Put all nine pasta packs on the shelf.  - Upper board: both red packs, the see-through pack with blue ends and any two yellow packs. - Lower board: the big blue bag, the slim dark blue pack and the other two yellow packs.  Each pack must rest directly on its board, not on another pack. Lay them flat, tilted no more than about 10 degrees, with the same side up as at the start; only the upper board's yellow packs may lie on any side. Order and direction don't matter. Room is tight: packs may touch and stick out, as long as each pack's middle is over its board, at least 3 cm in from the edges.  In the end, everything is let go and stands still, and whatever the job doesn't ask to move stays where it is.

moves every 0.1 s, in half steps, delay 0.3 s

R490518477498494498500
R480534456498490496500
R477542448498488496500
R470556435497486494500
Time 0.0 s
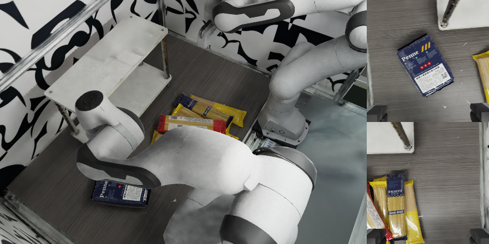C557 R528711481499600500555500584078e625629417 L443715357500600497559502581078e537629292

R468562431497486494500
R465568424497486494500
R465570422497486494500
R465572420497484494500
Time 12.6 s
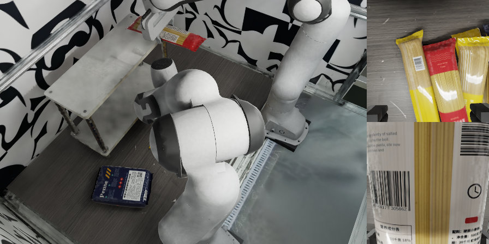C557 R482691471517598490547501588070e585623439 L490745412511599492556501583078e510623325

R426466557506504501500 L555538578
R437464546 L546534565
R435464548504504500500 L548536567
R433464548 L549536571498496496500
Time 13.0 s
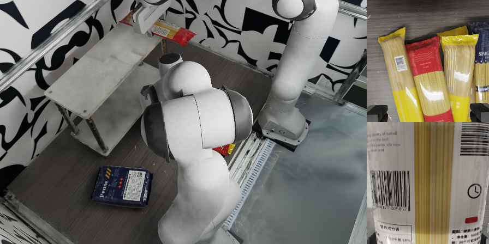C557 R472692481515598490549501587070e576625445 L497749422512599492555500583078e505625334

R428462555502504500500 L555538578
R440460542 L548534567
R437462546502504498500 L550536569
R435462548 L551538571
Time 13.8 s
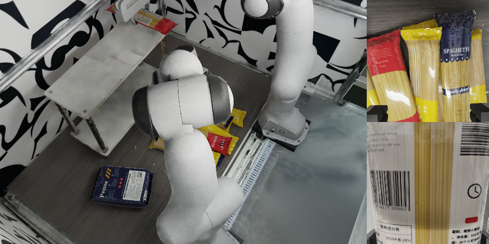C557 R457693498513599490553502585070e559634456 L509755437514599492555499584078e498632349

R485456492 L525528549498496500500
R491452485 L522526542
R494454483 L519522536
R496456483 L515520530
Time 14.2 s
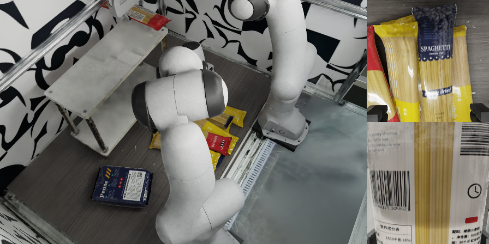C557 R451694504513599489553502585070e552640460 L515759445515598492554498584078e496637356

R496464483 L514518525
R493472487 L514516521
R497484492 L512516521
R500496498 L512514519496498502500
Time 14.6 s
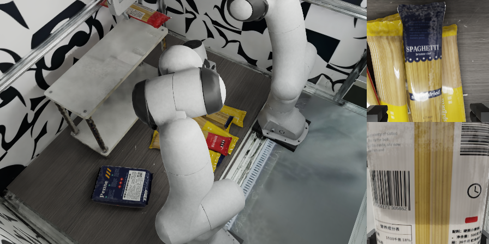C557 R450691503514598490553501585070e552640460 L518761450516598492554498584078e496640360

R506504501 L509512515
R506508503 L505512511
R504506500 L501510506
R504506500 L500508504
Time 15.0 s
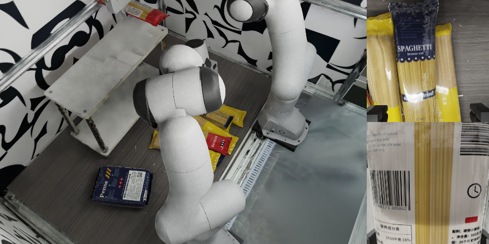C557 R449687502513599492552500586070e551640459 L520762452517598493553497584078e496641362

R502506498 L500508504
R502504498 L502506502
L502506502
L502504502
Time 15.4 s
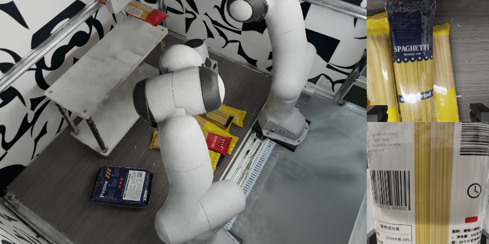C557 R449688502514599491553500585070e551640459 L520762453517598493553497585078e496642363

hold
hold
hold
hold
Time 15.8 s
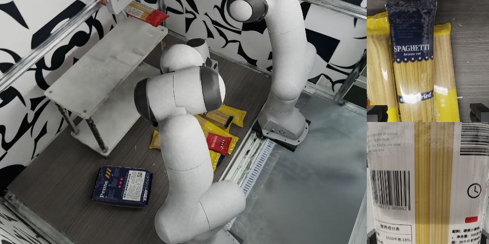C557 R450688502514599491553500585070e551640459 L520763453516598491553499585078e496643363

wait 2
L503520494
L505540488
L508568483500498500500
L510590479502496500500
L509588485504496500500
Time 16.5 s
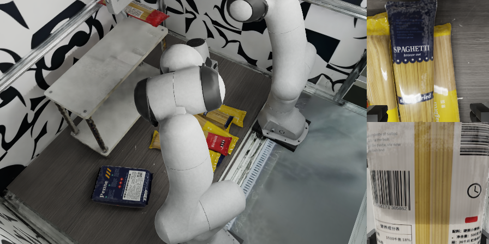C557 R450688502514599491553500585070e551640459 L520764453516598490553500585078e496643364

L507578489504496498500
L504556496
L502538500506500499500
L507522513508502501500
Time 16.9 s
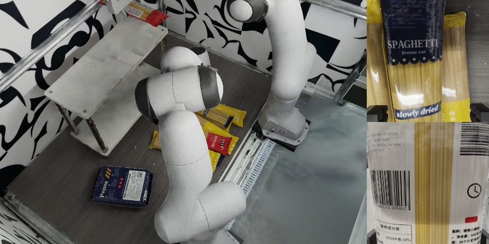C557 R450688502514599491553500585070e551640459 L521774451515598488552502585078e496647368

L514516523508502501500
L519518534508502499500
L524518542508502499500
L523508536506502497500
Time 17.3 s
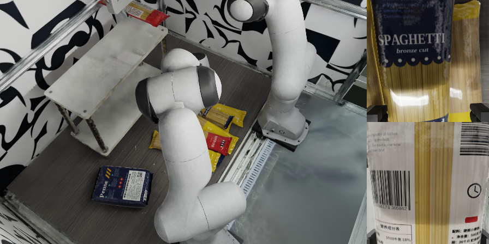C557 R450688502514599491553500585070e551640459 L521779450515598487552503585078e495650371

L519498528504502496500
L511492513
L502486500502504498500
L497490490504504496500
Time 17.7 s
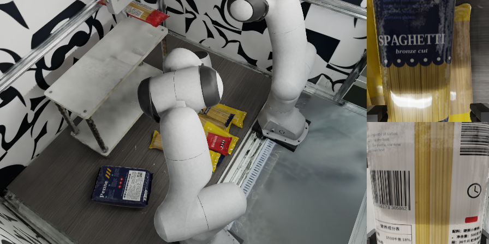C557 R450688502514599491553500585070e551640459 L523779453514598489554502584078e496651372

L494492481504504496500
R498524500 L492498479504504496500
R496544500498502498500 L492502479504504496500
R498548500 L494502481507504495500
R498552500 L493504485507504495500
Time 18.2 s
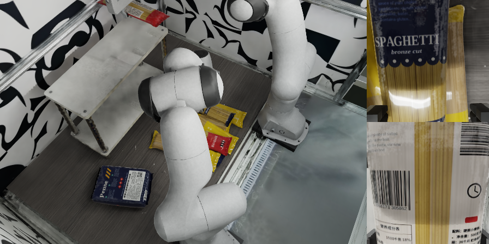C557 R450688502514599492553500585070e551640459 L523779454514598489554501584078e497652373

R498554500 L495506489507504495500
R496552502 L497508492506504497500
R498544502 L497508492508504497500
R498534502 L499510494508504497500
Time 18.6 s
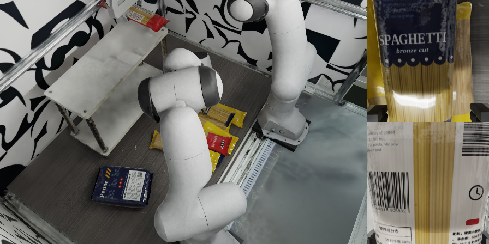C557 R450694502515599491553500585070e551640459 L523780452514598489554502584078e496652372

R498528504 L499514494508504497500
R498524504 L499516494506504497500
R498524504 L498520496506504497500
R498524504 L498522496506504497500
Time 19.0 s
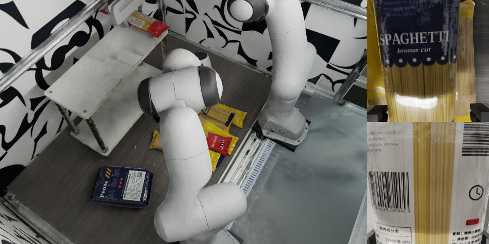C557 R450700501515598491553500585070e551640459 L522781452515598489554502584078e496652373

R498518504 L498518498508504497500
R498512504 L500512500508504497500
R496510504 L500506500508504497500
R496510504 L500502500508504497500
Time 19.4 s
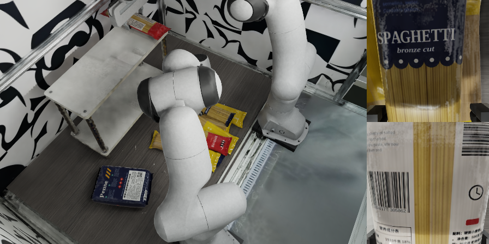C557 R450702501515598491553500585070e551640459 L522783451515598488554502584078e496653373

R496510504 L500502500506504497500
R496510504 L500502500506504497500
R496510504 L498502498506502497500
R496510502
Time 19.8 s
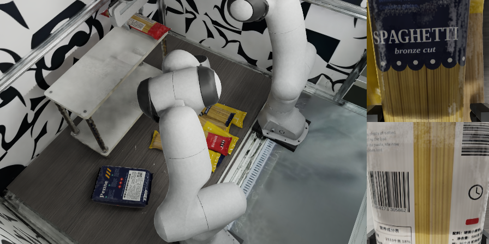C557 R450702502515598491553500585070e551640459 L522784452515598489554501584078e496653374

R496508502
R496506500 L500498496
R496504500 L500496496
R496504500 L500496496
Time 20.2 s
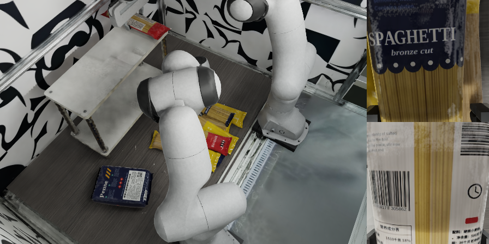C557 R450703502515598491554500584070e551640459 L522784452515598492555498583078e495653374

R496504500 L500496496
R496504500 L500496496
R496504500 L502496496
R498504500 L502496498
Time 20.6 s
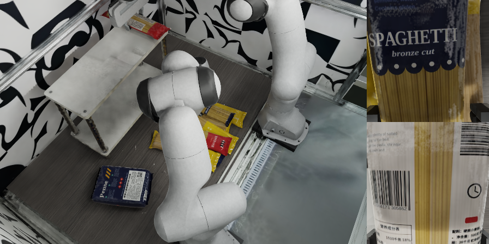C557 R450703502515598491554500584070e551640459 L522785452516598492555498583078e495653374

R498504500 L502496498
R498504500 L502496498
R498504500 L502496498
L500496498
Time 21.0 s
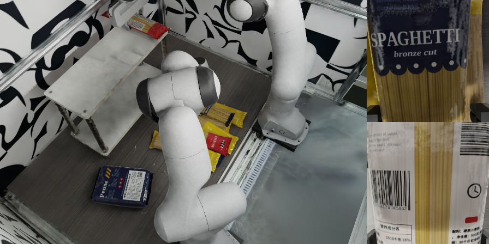C557 R450703502515598491554500584070e551640459 L522785452516598492555497583078e495653374

hold
hold
hold
hold
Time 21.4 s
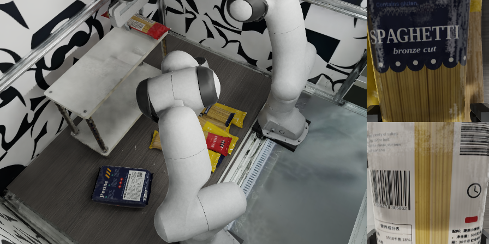C557 R450703502515598491554500584070e551640459 L522784451517598492555497583078e495653373

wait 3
R498502500500500500514 L500500500498500500494
R498502500500500500509 L500500500498500500494
R498502500500500500507 L500500500498500500489
R500500500 L500500500500500500489
